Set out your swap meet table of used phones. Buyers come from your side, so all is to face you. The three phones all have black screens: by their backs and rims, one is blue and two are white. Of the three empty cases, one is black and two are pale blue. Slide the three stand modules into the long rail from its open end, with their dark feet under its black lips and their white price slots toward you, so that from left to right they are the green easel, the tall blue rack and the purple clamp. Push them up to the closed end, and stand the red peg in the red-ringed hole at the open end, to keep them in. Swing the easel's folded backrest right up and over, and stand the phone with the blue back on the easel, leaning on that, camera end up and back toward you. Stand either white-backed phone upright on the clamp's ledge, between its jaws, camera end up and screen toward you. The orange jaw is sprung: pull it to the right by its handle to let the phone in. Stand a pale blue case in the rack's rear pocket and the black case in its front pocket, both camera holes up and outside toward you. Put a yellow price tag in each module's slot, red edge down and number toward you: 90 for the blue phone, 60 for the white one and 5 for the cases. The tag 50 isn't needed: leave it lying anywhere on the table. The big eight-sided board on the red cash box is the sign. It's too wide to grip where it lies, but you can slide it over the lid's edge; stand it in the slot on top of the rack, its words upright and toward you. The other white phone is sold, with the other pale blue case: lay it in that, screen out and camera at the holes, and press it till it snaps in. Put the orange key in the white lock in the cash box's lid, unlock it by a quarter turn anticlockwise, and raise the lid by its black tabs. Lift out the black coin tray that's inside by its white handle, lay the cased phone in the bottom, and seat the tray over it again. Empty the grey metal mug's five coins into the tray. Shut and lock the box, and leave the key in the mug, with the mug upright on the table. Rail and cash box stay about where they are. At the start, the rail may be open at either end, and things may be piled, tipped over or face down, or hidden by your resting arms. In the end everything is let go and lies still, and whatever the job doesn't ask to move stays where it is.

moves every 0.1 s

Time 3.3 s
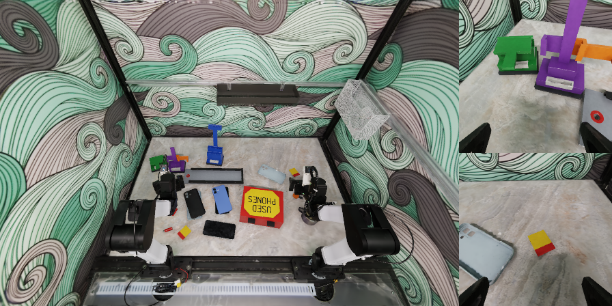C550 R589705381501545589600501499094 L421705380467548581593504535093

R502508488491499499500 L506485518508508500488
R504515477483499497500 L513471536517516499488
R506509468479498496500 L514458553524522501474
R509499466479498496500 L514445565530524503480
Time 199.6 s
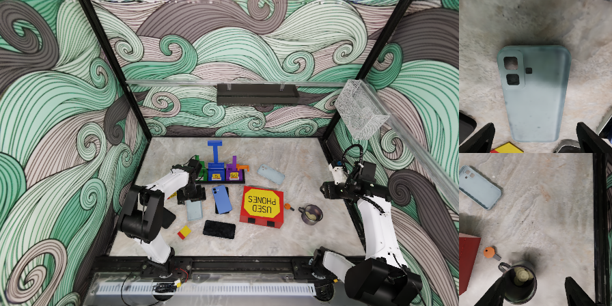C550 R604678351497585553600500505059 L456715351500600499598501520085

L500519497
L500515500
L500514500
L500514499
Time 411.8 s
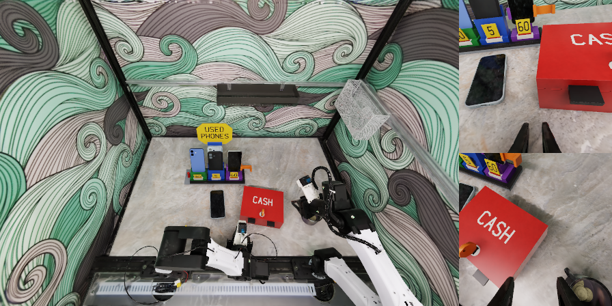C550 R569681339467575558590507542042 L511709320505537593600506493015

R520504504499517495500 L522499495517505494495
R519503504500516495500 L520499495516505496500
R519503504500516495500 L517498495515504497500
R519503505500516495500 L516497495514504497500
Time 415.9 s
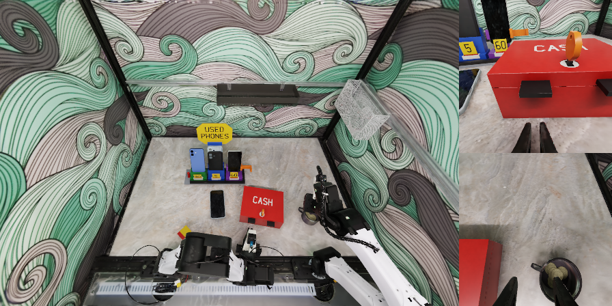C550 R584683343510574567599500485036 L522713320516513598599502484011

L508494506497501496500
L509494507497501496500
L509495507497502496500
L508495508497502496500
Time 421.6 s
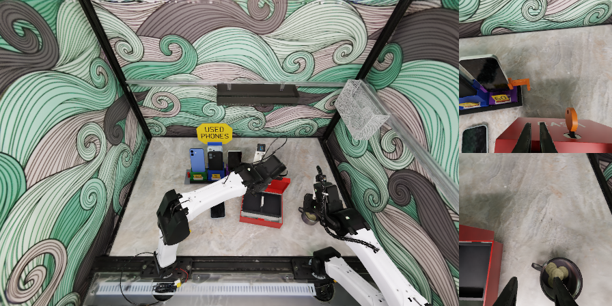C550 R584683343509574567599501485036 L529665368511564576599498487011

L510525501492505505500
L511523501493505504500
L511522503493504503500
L510523503493504504500
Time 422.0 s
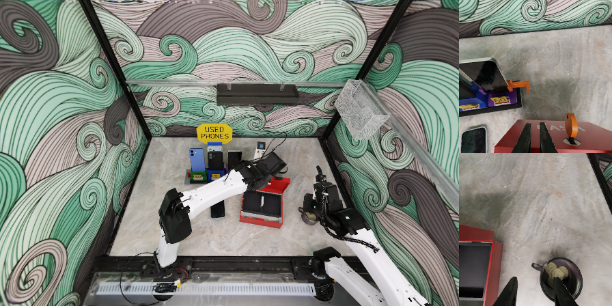C550 R584683343509574567599501485036 L529664370512565575599498487011

L510524501493504504500
L510525498494505504500
L509526496494505505500
L509526496494505505500
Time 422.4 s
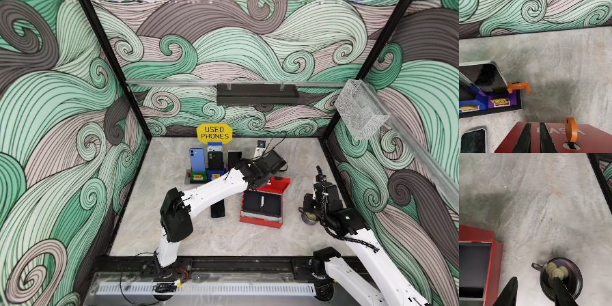C550 R584683343509574567599501485036 L529663371512565575599497487011

L509526496494504504500
L509526496494504504500
L508524496494504504500
L506517496496503503500
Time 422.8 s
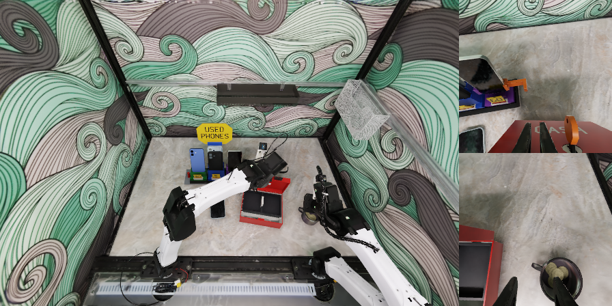C550 R584683343509574567599501485036 L531668371512567573599499485011

L503509496497502502500
L501509497497501501500
L501508498497501501500
L500508498
L500508498
L500507498
L497501493496500504500
L493496489495501507500
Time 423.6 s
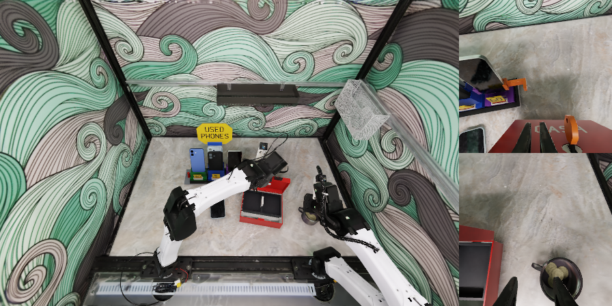C550 R584683343509574567599501485036 L531668371512569572599501484011

L493485491496500505500
L494474492
L496465488502498498500
L497459485506497494500
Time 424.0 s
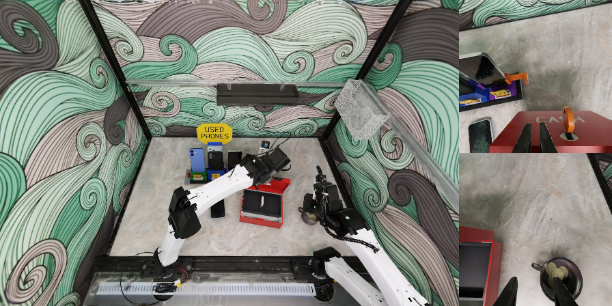C550 R584683343509574567599501485036 L531665368510573567598504482011

L495466476507496494500
L492467470509496493500
L487468468510495492500
L485469467509496491500
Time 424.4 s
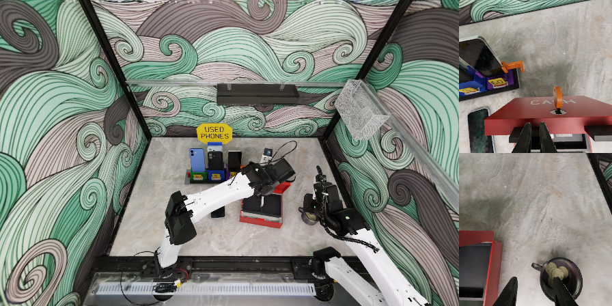C550 R584683343509574567599501485036 L532665357511573567598503480011

L490479480509496491500
L495489494508496492500
L495493507509495492500
L495491510509495492500
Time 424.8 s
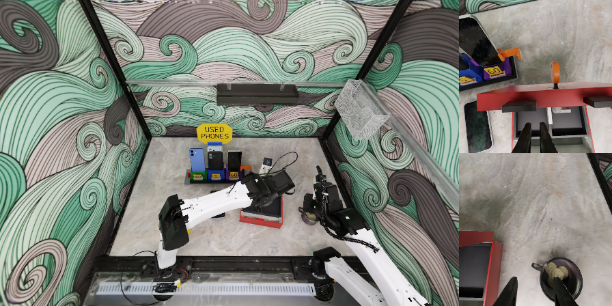C550 R584683343509574567599501485036 L531671351512574566598504479011

L495487511509495492500
L495479511510495491500
L494476511510495491500
L492476510509495492500
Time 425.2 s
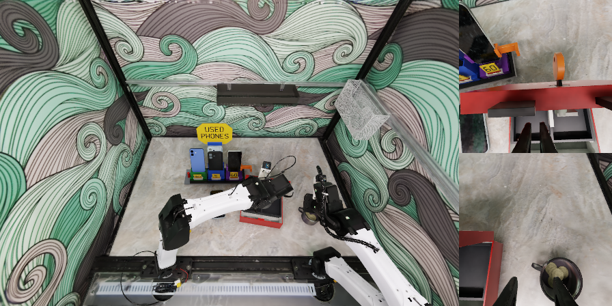C550 R584683343509574567599501485036 L531676352511574566598504479011

L491475509509495493500
L491475509509495493500
L491476508509496494500
L491475508509496494500
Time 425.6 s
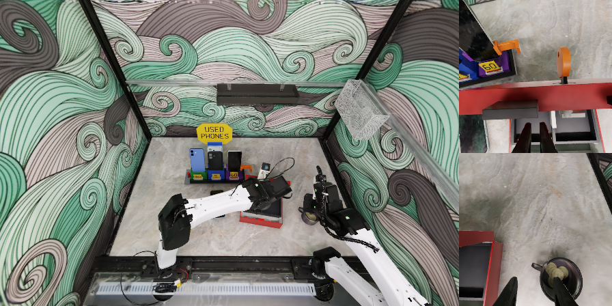C550 R584683343509574567599501485036 L531678352511574566598505479011

L492472509509496493500
L493469509509496493500
L493468509509496493500
L493468508509496493500
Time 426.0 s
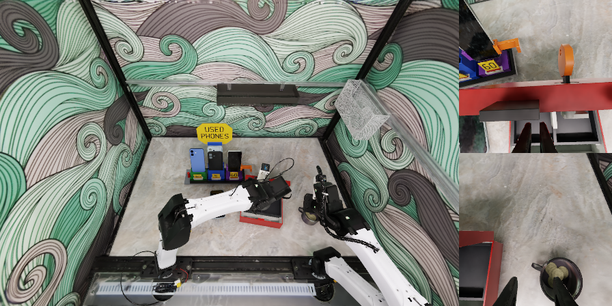C550 R584683343509574567599501485036 L531679352511574566598504479011

L493468508509496493500
L494471508508496494500
L495480506506497496500
L498492504503498498500
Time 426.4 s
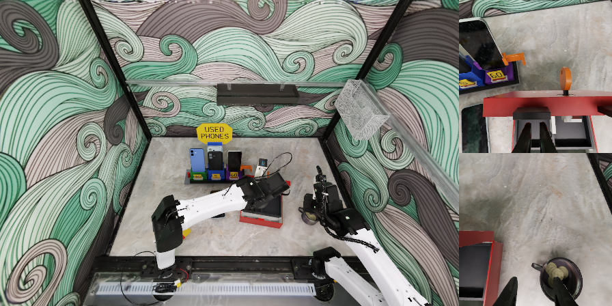C550 R584683343509574567599501485036 L529671354513568572598500482011

hold
L501503500
L501503499
L500503499
L500503499
L500503499
L500503499
L501503499
L501502500
L501502500
L501502499
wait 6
L502506503
L503510507
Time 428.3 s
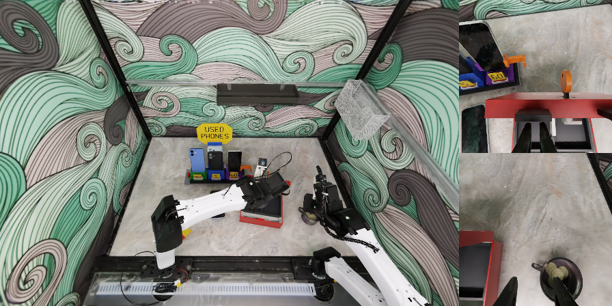C550 R584683343509574567599501485036 L529670354513568572599500483011

L503510512499501501500
L503510517499501502500
L504506519499502502500
L505502522
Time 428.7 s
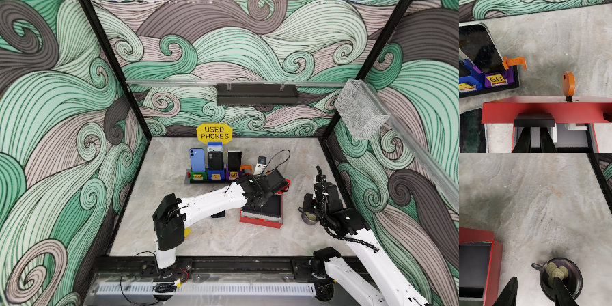C550 R584683343509574567599501485036 L529672358513568572599499483011

L506502525
L506502525
L504503518
L504504515
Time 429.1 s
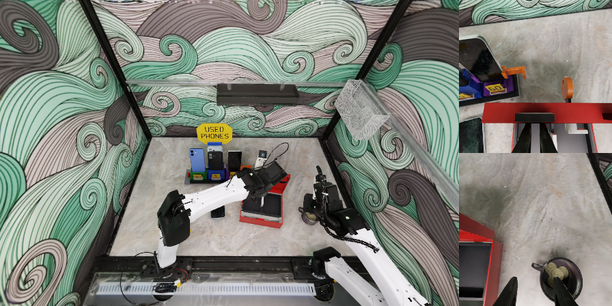C550 R584683343509574567599501485036 L530671364513568572599499483011

L504504513
L504504514
L504504512
L504504512500501501500
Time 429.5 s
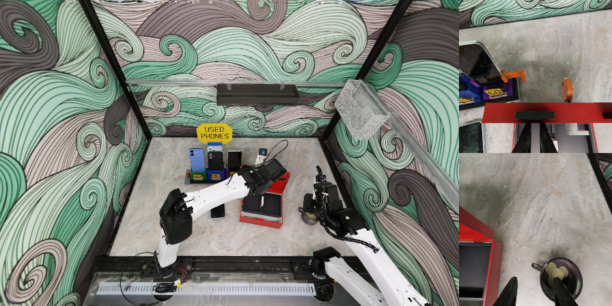C550 R584683343509574567599501485036 L531671367513568572599500483011

L504504512
L504503514
L504503513
L503503510
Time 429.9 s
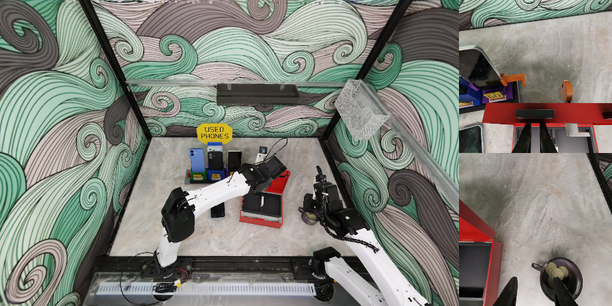C550 R584683343509574567599501485036 L531671369512568572599500483011

L502503507
L502502505
L503502505
L503502505
L503502505
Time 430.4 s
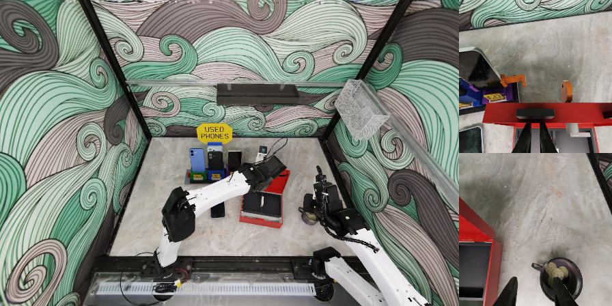C550 R584683343509574567599501485036 L531671370512568572599500483011

L502502504
L502502502
L502501500
hold
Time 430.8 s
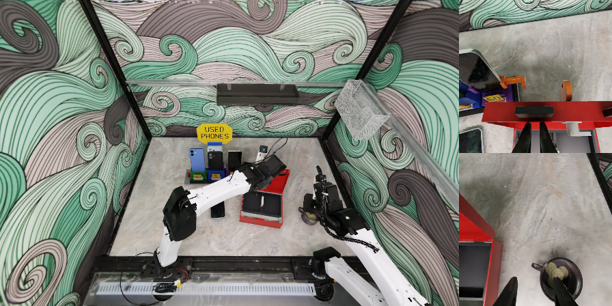C550 R584683343509574567599501485036 L531672371512568572598501482011

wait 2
L500495500
L499495500
L499495500
L499495500
L499495500
L499496500
L499496500
L499496500
L499496500
L500496500
L499496500
L499496500
L500496500
L495491484500498499500
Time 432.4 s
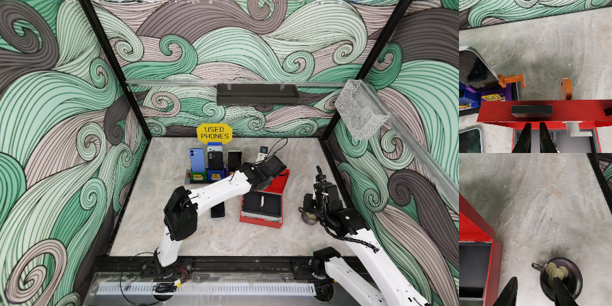C550 R584683343509574567599501485036 L532673371512569571598501482011

L491486468500497499500
R501500500500502500500 L483492460496497499500
R502500501500504500500 L479503455492499500500
R495502502500508501500 L463532467483497502520
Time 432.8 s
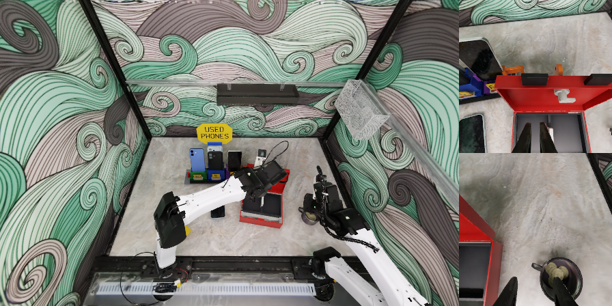C550 R584683343510574567599501484036 L529667360515569571598496483015

R488503504501511502500 L451557477476495504520
R469509506501511503500 L442574483471493504530
R457510509502512503500 L439578483469492504520
R446511510504510503500 L441574481469492501530
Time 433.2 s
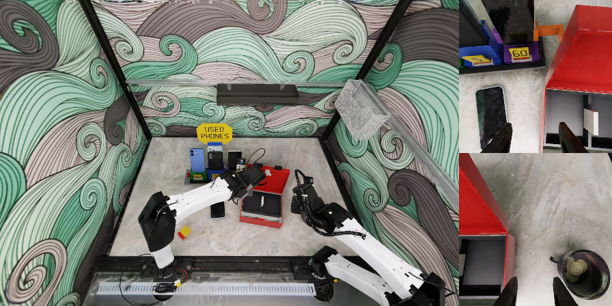C550 R572690342511578562598499483036 L508687357505585553600498493054

R441507513506509503500 L444568480471492499520
R449501514509507503500 L449560481474492498523
R458496514510506504500 L454553482477493498514
R468494512510505503500 L466541484482495500513
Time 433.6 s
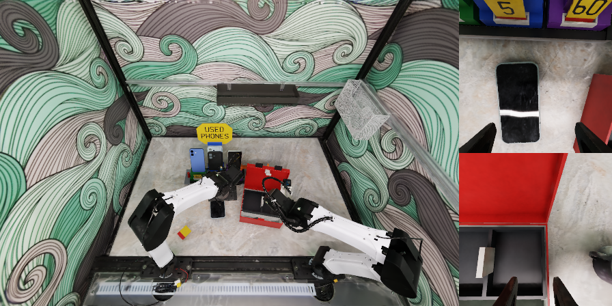C550 R555696343512578562598499483036 L490704355499595533600498507084

R472495511508504502500 L473532485487497502506
R473496510508504501500 L486520486491499502500
R474496510508503501500 L492515486492501502500
R474497509509503501500 L496511487493501501500
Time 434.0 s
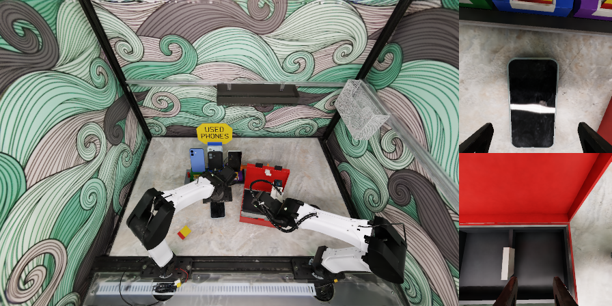C550 R546698344512576564598499482036 L485708354498596528600499510088

R474498509509502501500 L497510488494501501500
R477498508508501500500 L497510487494501502500
R480498507506501500500 L496510487494501502500
R487494506505501500500 L495509488494501502500
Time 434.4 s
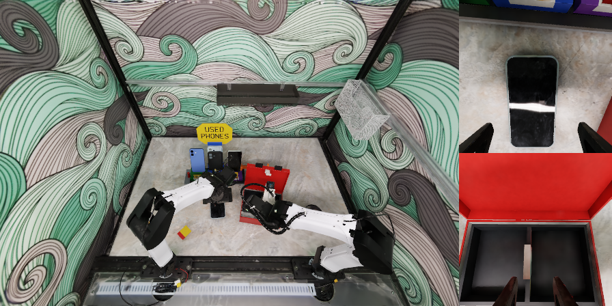C550 R539700345511574566599500484036 L485709353499596527600498510088

R492493506505502500500 L495507491495501502500
R497492505505502499500 L497505493496501502500
R498493505504502499500 L498503496
R499493505504502499500 L498503498
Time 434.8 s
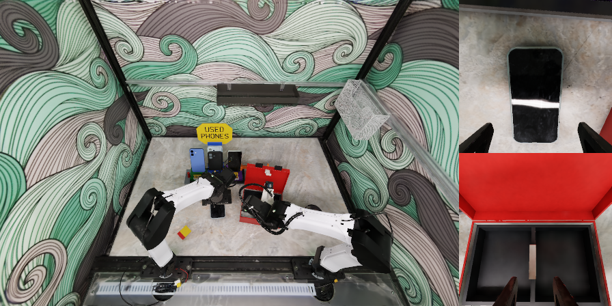C550 R538699345511573567599501483036 L484710351498597524600500509088

R499493505504502499500 L499502500
R499495504503501499500 L500502500
R500497502 L500502501
L500502501
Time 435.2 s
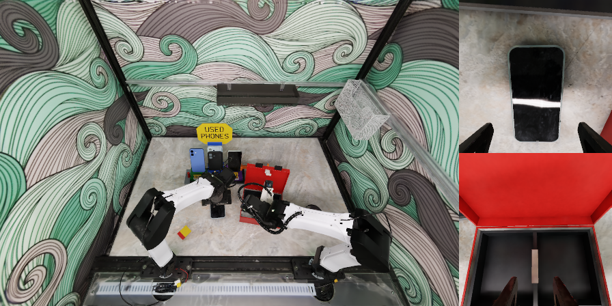C550 R538698346512571569598501482036 L484710351498597523600500509088

L500502501
hold
hold
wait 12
R498508506501500501500 L503508505502500499500
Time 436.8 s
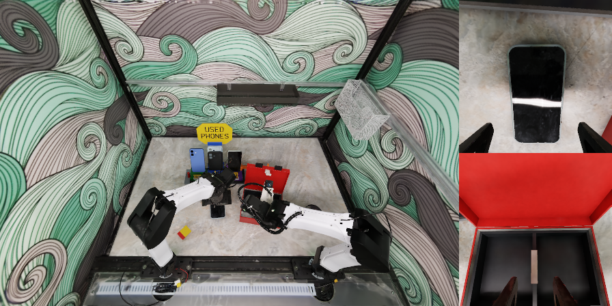C550 R538698346512571570598501482036 L484710351498597523600501508088

R496513510502499502500 L504516509503500498500
R495515512502499503500 L504518509503500498500
R499517510 L501520505
R503517508 L499517504
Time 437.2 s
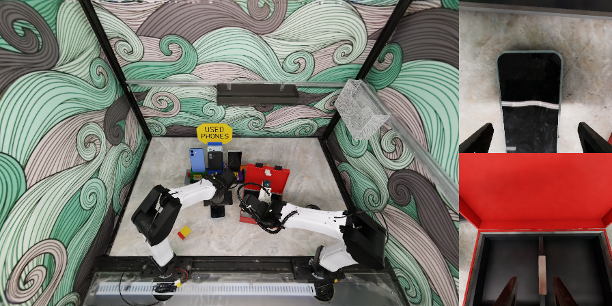C550 R536701349510570571599503483036 L486715353499597525600499508088

R503517506 L498515503500500500500
R503516504 L497514502
R502513503 L497510500
R503512502499499500500 L496509498
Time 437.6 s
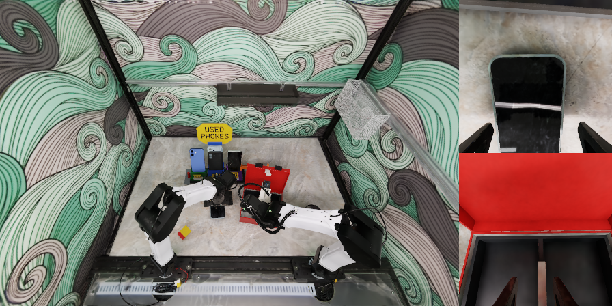C550 R536704350510569572599503483036 L486719354499597525600499508088

R505513501498500499500 L495509497
R506515501497500498500 L494510497498500501500
R508516500497500498500 L494511496
R507513500 L495509497
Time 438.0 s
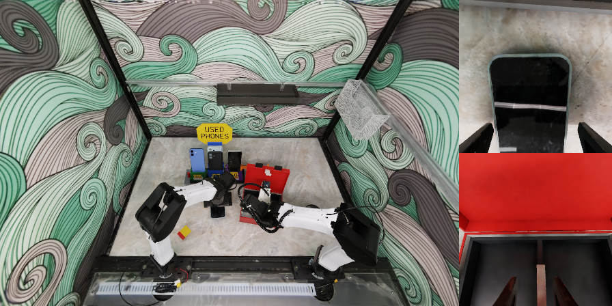C550 R537706351512569571598501483036 L485721354499597525600499508088

R506510499 L496507496
R504508499 L497505497
R504508498 L497504497
R504508498 L497504496
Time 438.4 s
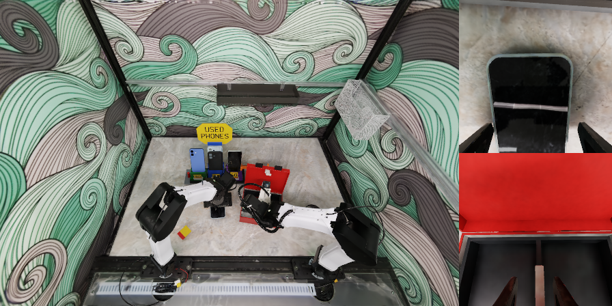C550 R538706351512569571598501483036 L485721354499597525600499508088

R504508498 L496504496
R503507498 L497504497
R500504499 L498502498
R499502500
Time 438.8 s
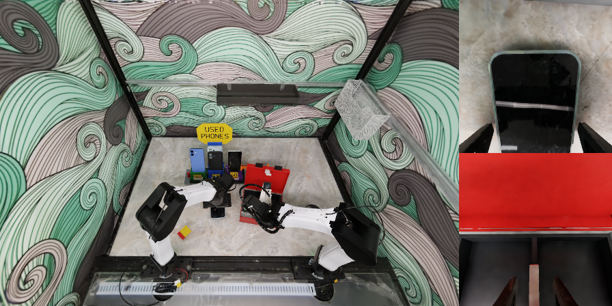C550 R538708351512570570599500483036 L484722353498597524600500508088

hold
hold
hold
hold
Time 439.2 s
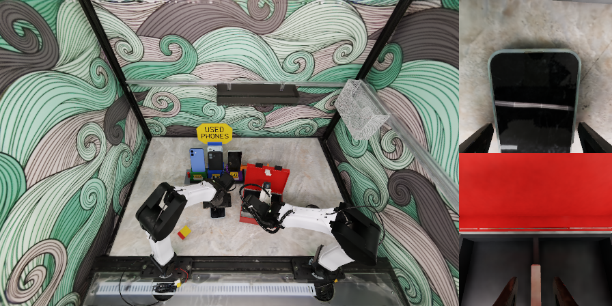C550 R538708351511571570599501483036 L484722353498597523600500508088

R501500500500500499464 L500500500500500501460
R501500500500500499464 L500500500500500501460
R501500500500500500486 L500500500500500501460
R500500500500501500493 L500500500500500501460
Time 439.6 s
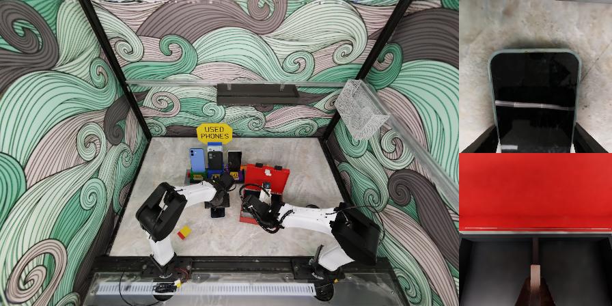C550 R538708351511570570599500484008 L484722353498597523600500508073

R500500500500501500493 L500500500500499501460
R500500500500501501493
hold
hold
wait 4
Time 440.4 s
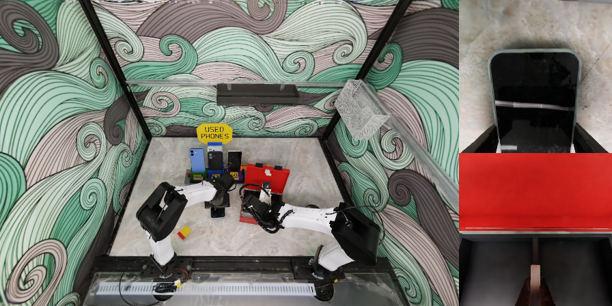C550 R538708351511570570599500484008 L484722353498597523600500508073

hold
hold
R503495497499501499493
R506489495498501497493
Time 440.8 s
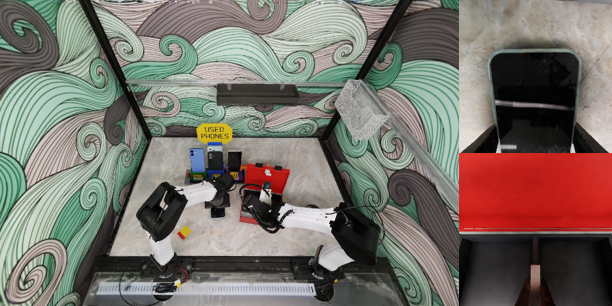C550 R539708351512571570599500483008 L484722353498597523600500509073

R506483493498500496493
R506477492498500496493
R507470490499499495493 L498500498499501501490
R509465487499499494493 L495500495498501502490
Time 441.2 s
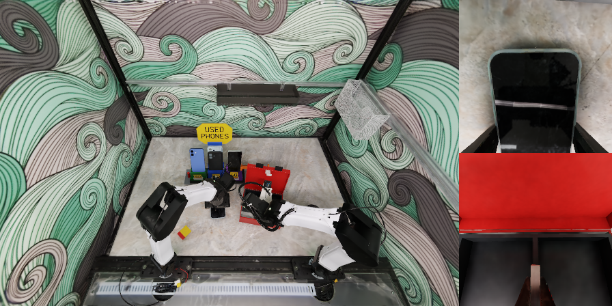C550 R539705350513573567598500481008 L484722353498597523600500509073

R509455486500498494493 L494488492497502503490
R509448487500498494493 L493477490496504503490
R518446491502496495493 L501466488497514503490
R524446495504495498493 L512457489500523501490
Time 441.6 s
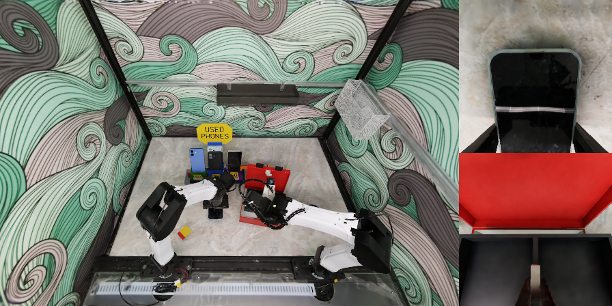C550 R541693346514574566598498482008 L482720350492598518600507504073

R543458495504492499493 L524451489503534498490
R557470495504490499493 L533450485504542497490
R571485492502489496493 L536453481503547497490
R570492490501487495493 L536456478502550498490
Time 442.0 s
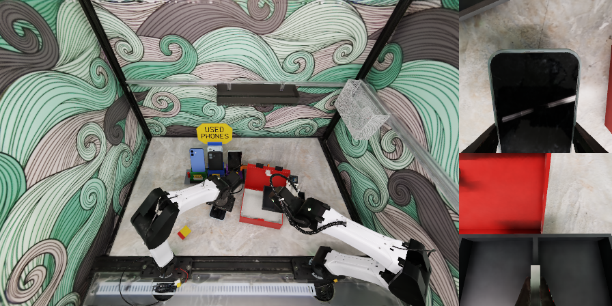C550 R562686343511573567598502482008 L490709346498598521594509467073

R558491492501486496493 L539459481502550497490
R549491494502485496493 L542461484502551496490
R538491497503485497493 L547465488502551495490
R532491499504485497493 L551471491502551496490
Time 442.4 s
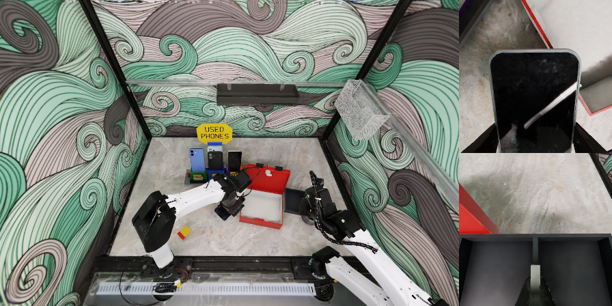C550 R583685340511574567598503480008 L502701342507598521568510428073

R525490502504486497493 L554481494501551497490
R521487504506487497493 L555490495500551499490
R516488505506489496493 L555494498499550498490
R514487506507491496493 L556494500499549497490
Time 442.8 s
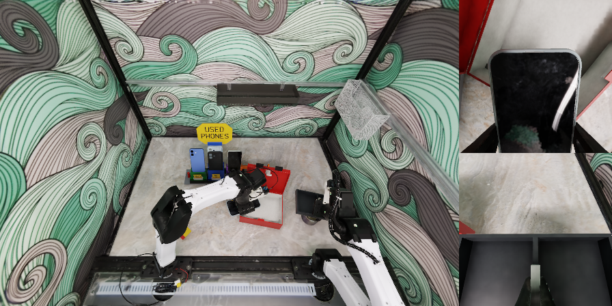C550 R594686338512575566598503479008 L517701343511598515528511405073

R511486507507493495493 L553492502500543496490
R510485507507495495493 L550490502500539495490
R504485508508494495493 L542488500500531495490
R500485509508494496493 L537486499500526494490
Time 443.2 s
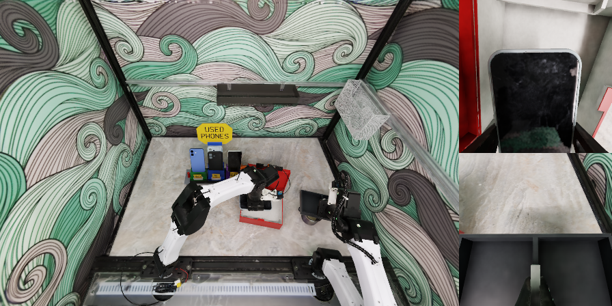C550 R598686338514575565597502477008 L530703347514598511496512401073

R497485509508493496493 L529484499500518493490
R498485509508494496493 L525482499500512492490
R498485509508494496493 L519483497500508492490
R498485509508494496493 L515484495499506492490
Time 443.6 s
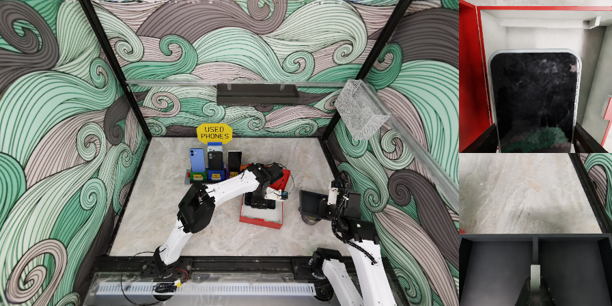C550 R598685338513574566598501479008 L535702348515598511487513402073

R499486509507495496493 L513485494499505493490
R500488508506497497493 L513485494498505493490
R500491507505498498493 L513485494499504492490
R500493504503499499493 L513485494499504492490
